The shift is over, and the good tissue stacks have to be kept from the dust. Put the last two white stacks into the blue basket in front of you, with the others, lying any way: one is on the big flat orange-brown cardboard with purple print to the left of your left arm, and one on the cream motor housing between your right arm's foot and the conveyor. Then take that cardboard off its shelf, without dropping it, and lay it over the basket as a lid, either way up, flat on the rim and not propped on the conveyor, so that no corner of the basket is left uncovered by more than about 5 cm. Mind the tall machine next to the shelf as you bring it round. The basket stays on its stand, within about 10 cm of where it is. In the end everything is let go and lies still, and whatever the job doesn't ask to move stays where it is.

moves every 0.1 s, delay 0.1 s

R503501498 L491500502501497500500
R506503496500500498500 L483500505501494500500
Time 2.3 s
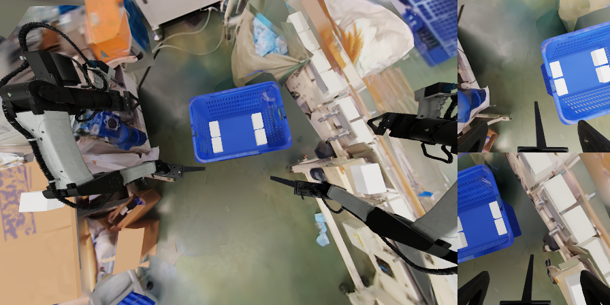C582 R627616287508588547599500484094 L391617321506589545599499487094

R512505492499499496500 L464499509503487500500
R517506489500498495500 L451498514505483501500
R524505485501498492500 L434497515507478501500
R526504481502496490500 L425495514508476502500
R529505477501495488500 L418494508509475503500
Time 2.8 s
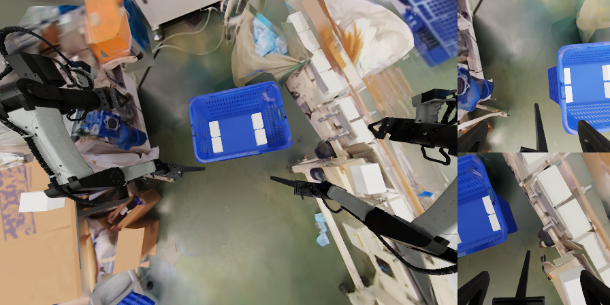C582 R633622282511590542598496483094 L369618323493589546599500515094

R532506474501494486500 L418492504510476504500
R532509471500493485500 L418488496511477506500
R532511469499492485500 L418486490511478507500
R530511468498491484500 L419485483510478507500
R529512468497491484500 L420485478510479508500
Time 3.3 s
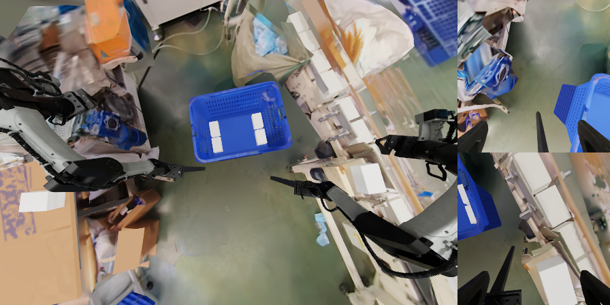C582 R645628270521590538598484485094 L339619318475586545588501548094

R525513467496490484500 L423485470509480508500
R524514465495490484500 L425486464508480509500
R521514464495490485500 L428485458508480510500
R519515463494490485500 L431485454507481511500
R516516464493490486500 L436485448506481511500
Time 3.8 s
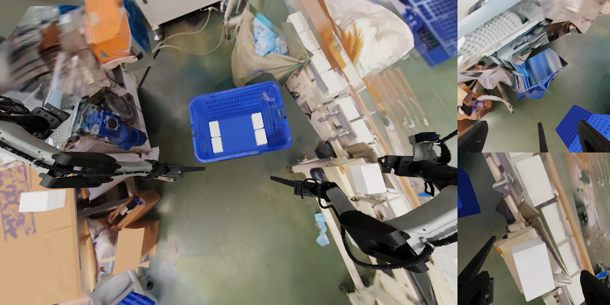C582 R654637254532590531595470492094 L310619300456582537566502575094

R513517465492490487500 L439485443505482511500
R511520467492490489500 L444484438505482511500
R511522469492490492500 L447484435504482512500
R509524478493490497500 L453484431503483512500
R509524487494491502500 L457484429502483512500
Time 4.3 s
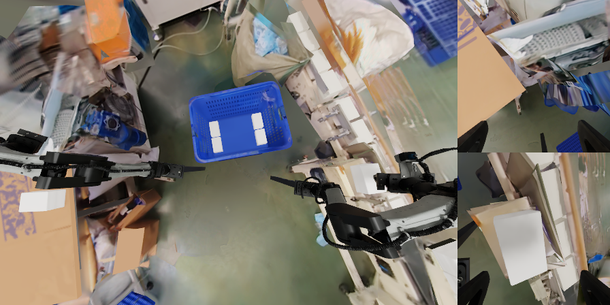C582 R659648236537591520592461502094 L287620269440577520536503593094

R507522496497492505500 L463484425501483512500
R506522500498494508500 L467484423501483512500
R503517501500496507500 L473487421500484512500
R501512502501497505500 L476489420499484511500
R500507502502498503500 L479501430500487507500
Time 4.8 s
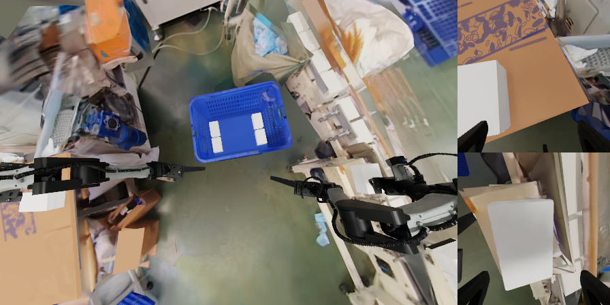C582 R661656234529594517595469509094 L279620239432574503510504599094

R498504503502498502500 L481512440500489503500
R498502503502499502500 L482514459501494501500
R498502503503499502500 L485511472501497501500
R497502503503499502500 L487499486500500503500
R497501503503499501500 L489490493499501505500
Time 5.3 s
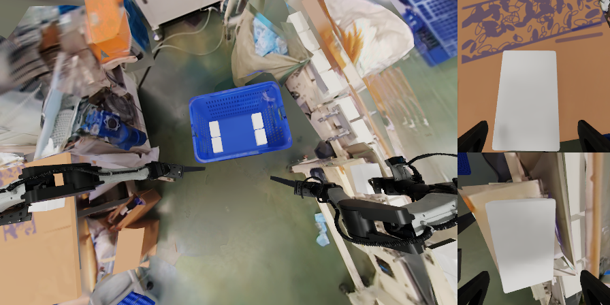C582 R661657234528595516595471510094 L276630218436577494494503600094

R497501502 L489486497498502506500
R498501502 L490486498499502506500
L490488498499502506500
L490488498499502506500
L491489498499502505500
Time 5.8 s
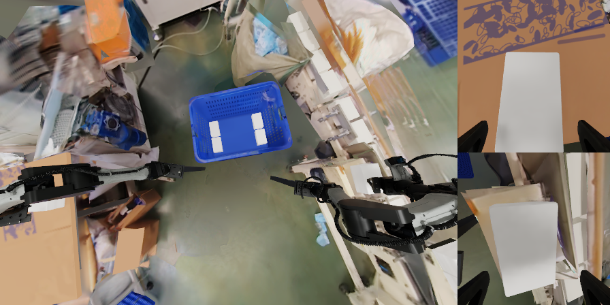C582 R661657235526595519595472510094 L274628218435575494494503600094

L494493498499501503500
L497498498
L500502499
L501503499
L501503500
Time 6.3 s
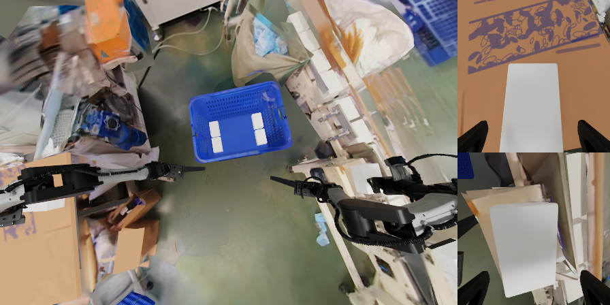C582 R661657235526595519595471510094 L273626217432573494495504600094

L501503500
L501503500
L501503500
L501502500
L501502500
L501502500
L501502500
L501502500
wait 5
R502506499499499503500 L499507500501500498500
R503511499498498506500 L498513499501500497500
R505517500497497509500 L497518499502500496500
R506520500496496511500 L497519499502500496500
R506513501497497507500 L498513499501500497500
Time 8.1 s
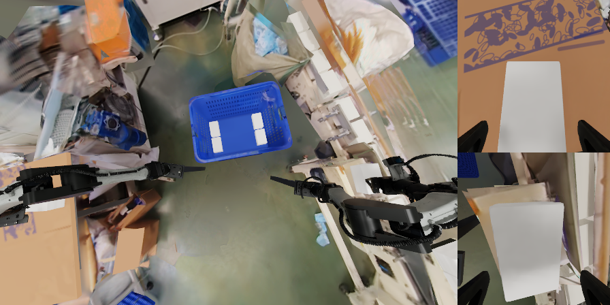C582 R661661235520596518597477512094 L272629217434575495495503600094

R506504500499498503500 L499508500
R505497500 L500504500
R505497500 L501502500
R504497501
R504497501
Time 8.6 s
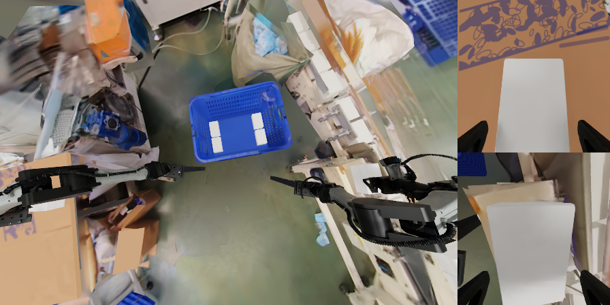C582 R661664235516597517597482514094 L271632217435576495495502600094

R504497501
R503498501
hold
hold
hold
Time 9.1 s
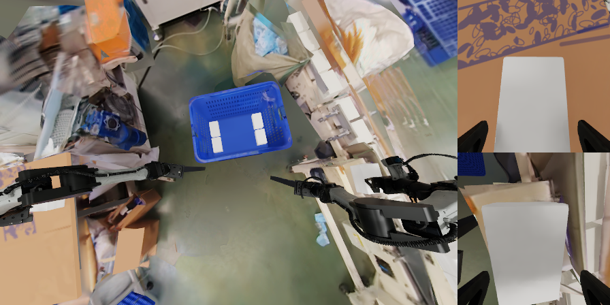C582 R663663235516597517597481514094 L271632217436576495495502600094

hold
R499505500499500503500 L499504500500500499500
R499511500498500506500 L497510500501500498500
R498518500498500509500 L496518499502500496500
R497522499497500511500 L494525499502500495500
R495523499497500512500 L494529499502500494500
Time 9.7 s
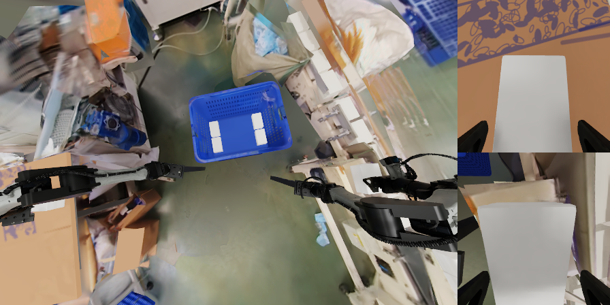C582 R663667235510598516598488514094 L271635216437578496495502600094

R495524499497500513500 L494528499502500494500
R495521499497500511500 L495524499502500495500
R495518499498500510500 L495520499502500496500
R496511499498500506500 L496512499
R497505499 L497506500
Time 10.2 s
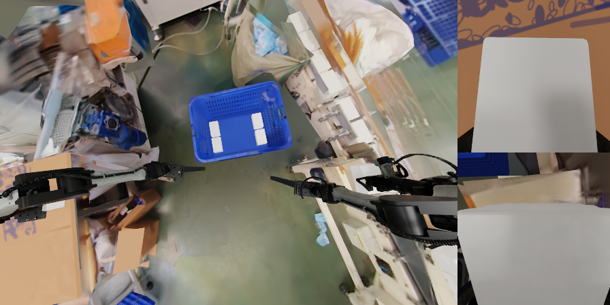C582 R661676235493599513599505514094 L270645216444583498495499600094

R498501499 L498502500
R498500499
R497501499499500501476 L498501500500500500477
R497501499499500501476 L498501500500500500477
R496501499499500501486 L499501499500500500487
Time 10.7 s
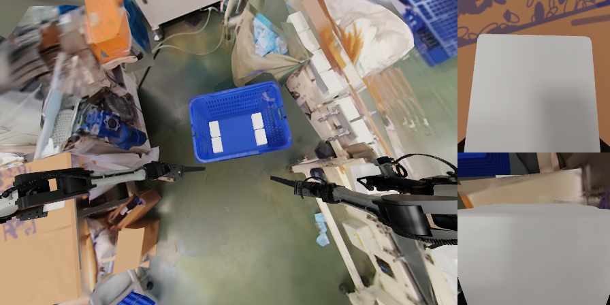C582 R662676235493599513599505514084 L269646216444583498495499600084

R496501499499500501487 L499501499500500500488
R496501499499500501487 L499501499500500500489
R496501499 L499501499500500500489
R496501498
R496501498
R496501498
R496501499
R496501499
R496501498
R497501498
R497501498
R497501499
R497501499
R497501499
R497501499
R497501499
R497501500
R497501500
R497501500
R497501499
R497501499
R497495500501500498490 L499490500499500502490
R498489500501500495490 L499480500498500505490
R498480500502500491490 L506465510497502507490
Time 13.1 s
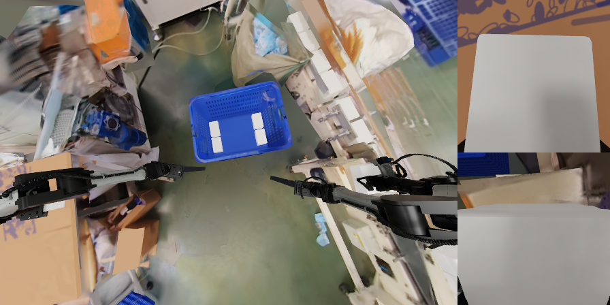C582 R661676235494599513599504514083 L269646216444583498495499600082

R503471501503500486490 L513451520495504509490
R496460510505496482490 L529450543495508508490
R484454518505493481490 L546450564494512506490
R463459529504487488490 L558456581494516504490
R449467535502484495490 L561465583495517503490
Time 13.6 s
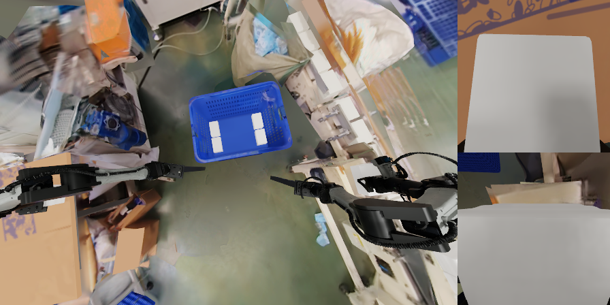C582 R652664237509599514597488522083 L278639231442581502506501600082

R445482543501484502490 L566479576495517501490
R446492548499486506490 L569490571496517499490
R453500555499491507490 L571494568496518500490
R459504561500496506490 L571495567496519501490
R463509566500501504490 L572497564497520502490
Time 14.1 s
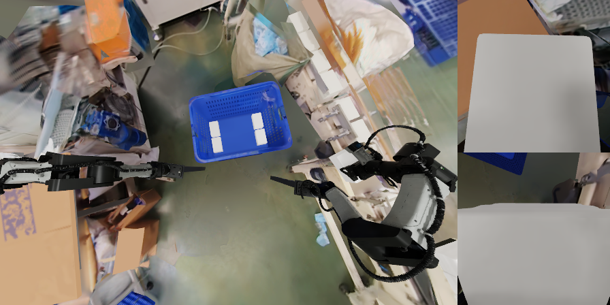C582 R629662253497600509587498549084 L298638259445582514530504595082

R464509573503504501490 L572501561498520502490
R464509580507507497490 L573508557499521501490
R462508585510509496490 L573512554499522501490
R458511586513511496490 L573517550500522500490
R454514585514513496490 L571519547500522500490
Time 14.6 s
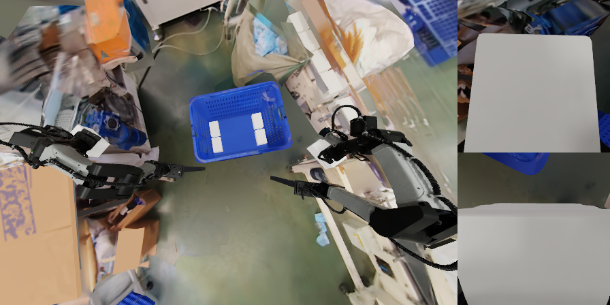C582 R609672270494600494584508554084 L325643287454583531563506578082

R450518583515514497490 L569521543501522500490
R447520583516515498490 L567522542501523500490
R444522583517516499490 L566522540502523501490
R441523583518516501490 L565522539503523501490
R438526582520516502490 L565522537504523501490
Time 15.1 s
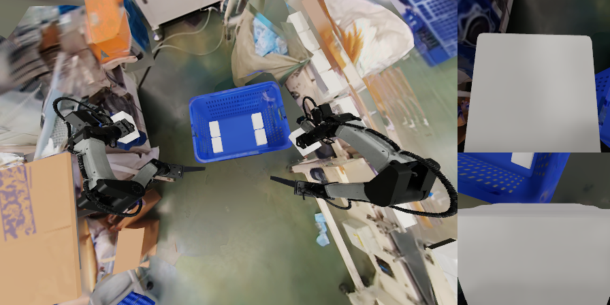C582 R588685290501600494589502545084 L359659307478588542591503541082

R436528580520516503490 L565522536504522501490
R435532576520515504490 L566525534503522500490
R433535574520514505490 L567528533503521500490
R434539570519514506490 L567529530503520500490
R435542567519513507490 L568528529504519500490
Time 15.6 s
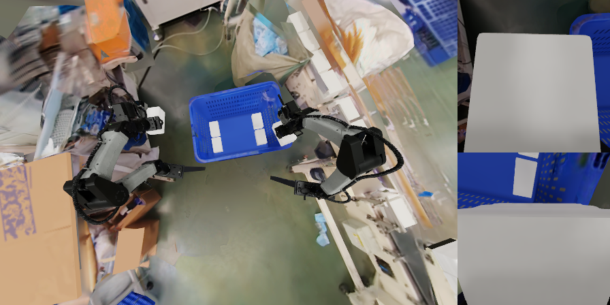C582 R570701304504600501594496533084 L386672318496591542600501507082

R441549562518512507490 L569528527505519500490
R447555557517512507490 L571529525505518500490
R456560553515511508490 L571530523506517499490
R463564552514511508490 L572530522506516499490
R470564552514510509490 L573527524508515498490
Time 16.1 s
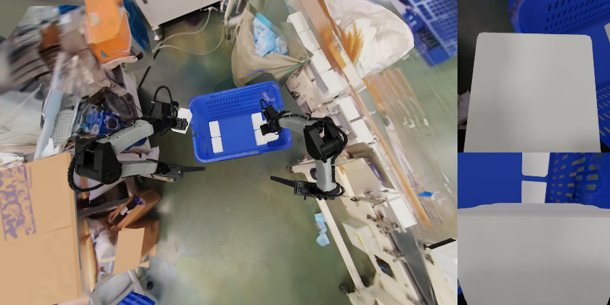C582 R555726315505600505598494521084 L416691324510593535596500473082

R473565552514510509490 L577524528510515497490
R476564550514508509490 L580521532512514495490
R478564550514507509490 L582522533513514494490
R484565538512505508490 L581525530512513493490
R489566528509504506490 L581528526512513493490
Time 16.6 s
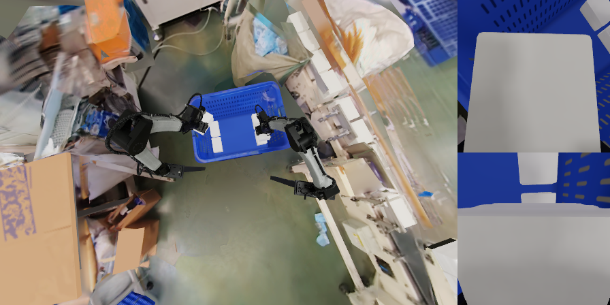C582 R552756321504600507599496513084 L444711327519593531586499450082

R493555521508503505490 L578533521511512493490
R495545519507503505490 L577536516510513492490
R493530521509502505490 L575540512510513492490
R489521528510502506490 L573542510509513492490
R487517531511502507490 L572544508510513492490
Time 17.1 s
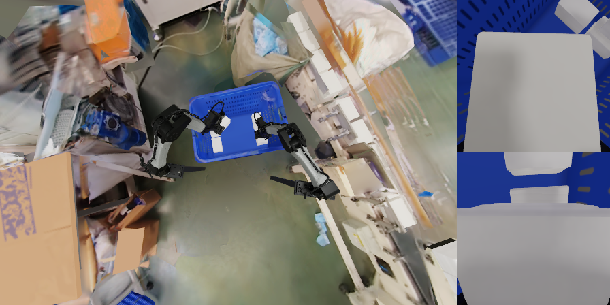C582 R553777319505600505599495511084 L472738330529590532575499434082

R488518530511502507490 L571544506510514491490
R493521520509502506490 L566546504509513491490
R497526512507502504490 L562548503509512491490
R497519513507501504490 L553550503508510491490
R494511519508501505490 L545552502507509491490
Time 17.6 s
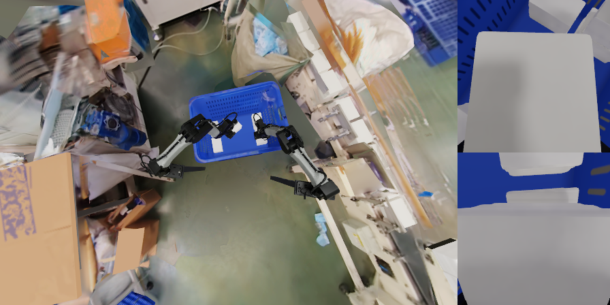C582 R554785317505600505599495511084 L492766330540586533564500423082

R491502524509501506490 L527555497505506494490
R490500526509501506490 L514557493503504496490
R490500526509501506490 L505546491502503497490
R490500526509501506490 L504536491502502498490
R492501522508501505490 L512518497503502496490
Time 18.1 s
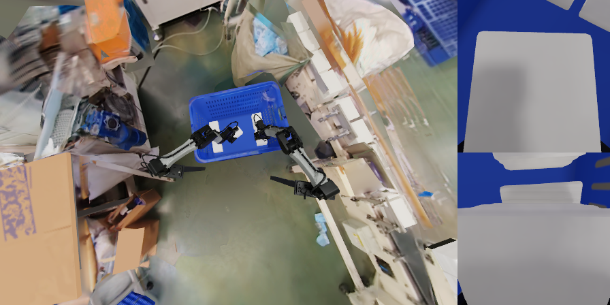C582 R554786318504600506599495510084 L491794326541585532561500421082

R494502515506501504490 L521505505505502494490
R495502507504500503490 L519501503504502495490
R496502503 L512504498503502497490
R497500501 L510501496502502498490
R498500498 L511497498501502498490
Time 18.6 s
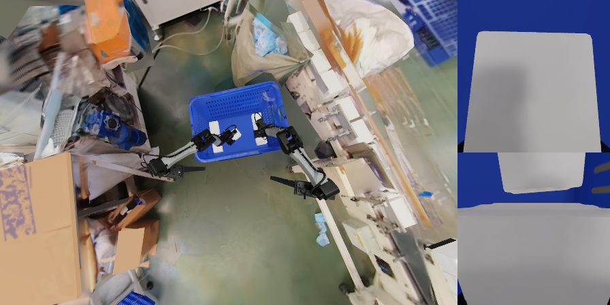C582 R552786324500599513600498509084 L487804324542585532561500421082

R499501497 L516490502502502497490
R500501496 L518489502502502498490
R500501496 L518488502502502498490
R501501496 L518488503502502498490
R501501496 L516489502502502498490
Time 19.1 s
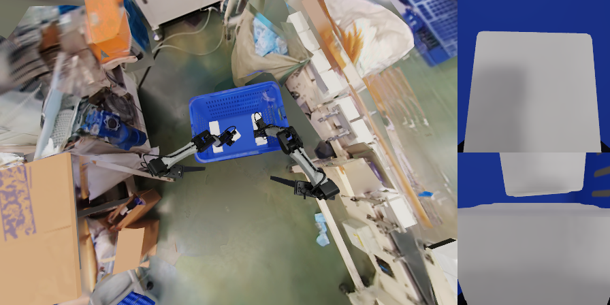C582 R552786324500599514600499509084 L488804323543584532561500421082

R501501497 L512490504
L509491506
R499498501 L507492507
L507492507
L507492506
L506493506
L506493506
L506493505
L505494505
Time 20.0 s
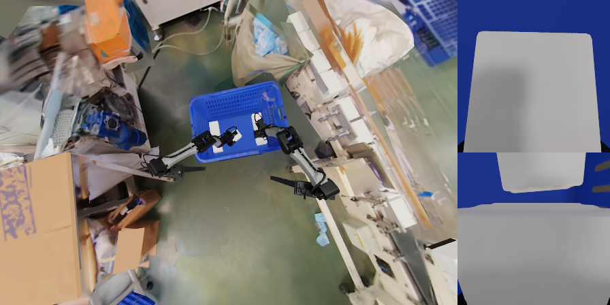C582 R552786323501599513600498509084 L490803323544584532560500420082

L503495504
L501498502
L498501500
L496503498
L496503498
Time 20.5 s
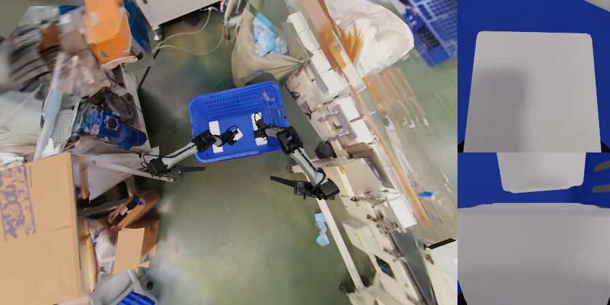C582 R552786323501599513600498509084 L492801324545583533560500420082

L497503498
L497503498
R499499501 L497503498
L497503498
L497503498
R500499501500500500514 L497502498499500500514
R500499501500500500511 L497502498499500500513
R499499501500500500509 L498502498499500500510
L498502497
R499499502 L498502497
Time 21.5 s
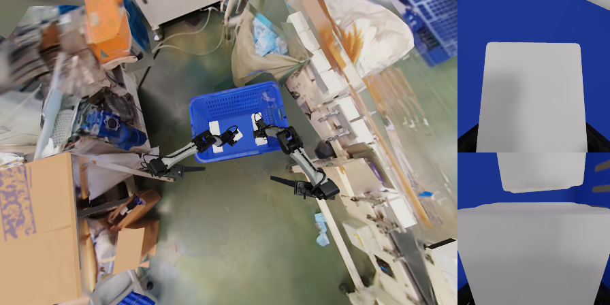C582 R552786323501599513600498509093 L492801324545583533560500420094

R499499502 L498502498
R496486507 L503491501
R493473512502500501500 L508481505500500500500
R493460513 L511469507
R493448514 L514460510500500499500
R491433516504500502500 L514446511
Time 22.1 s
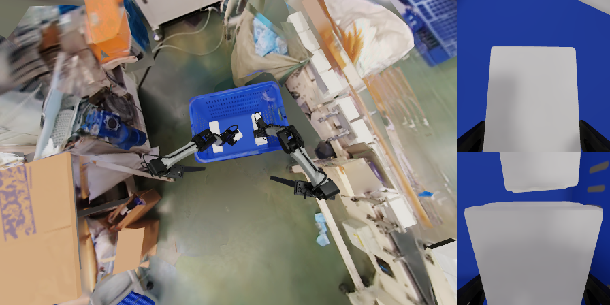C582 R552782324501599512600498509093 L492797324544584532560500420094

R492423515504500502500 L514436510
R493416506503500501500 L506428506500500500500
R494412500503500500500 L500423505500500501500
R498411487501501498500 L485423503500501503500
R500413476500501496500 L475425503500501504500
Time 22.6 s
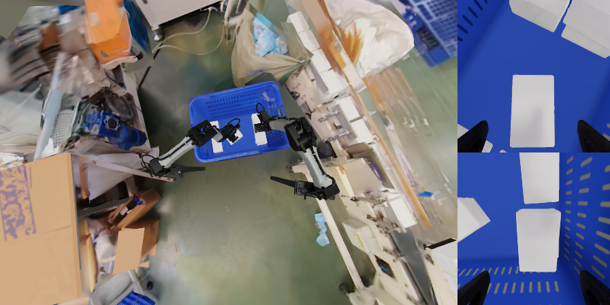C582 R550751327499599516600500509093 L495770326543585531559500420094

R510420468497503494500 L457434502499501507500
R522425464496505493500 L445442501498501509500
R540431465494508492500 L436449498497501511500
R553435465493511491500 L432453494496502512500
R563438467493512492500 L430454492496502511500
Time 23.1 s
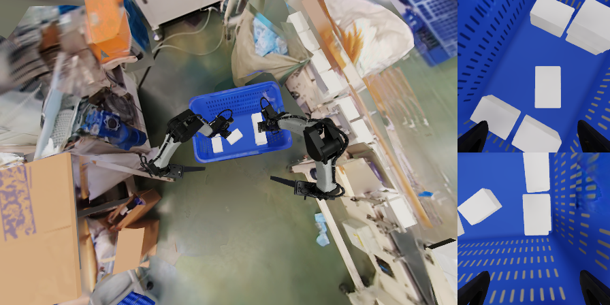C582 R554716316500599514600499506093 L476738329536587533560505420094

R572440469493514492500 L428455490496503510500
R575442467494515492500 L425458488496502509500
R574443466494514493500 L423462486496501508500
R572443464495514493500 L422465484497500507500
R573443463496514494500 L421467483497499507500
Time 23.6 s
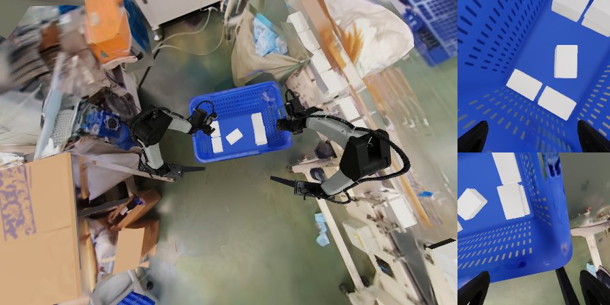C582 R576693308504599511599497489093 L450719329529589534561510422094

R573444460497514494500 L419471482498497506500
R573445457497513494500 L418474481498496505500
R572447455498513494500 L417480477498494505500
R571449453498513495500 L417485473498493504500
R570451450499513495500 L419489469498491503500
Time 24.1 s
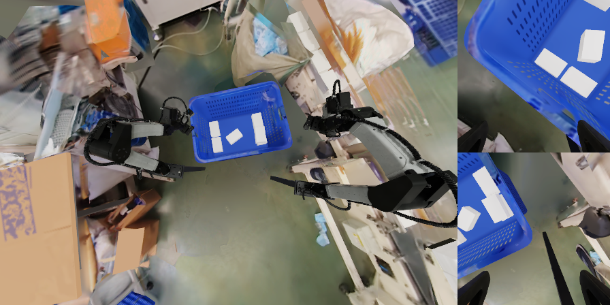C582 R603668299508598516594498466093 L416703328520588543570518431094

R568452449500514494500 L419492466498489503500
R565451448502514494500 L423493463500488503500
R562448450503514494500 L426494461501487503500
R561444451506515492500 L430496456502486503500
R558443451507516492500 L432496455503486503500
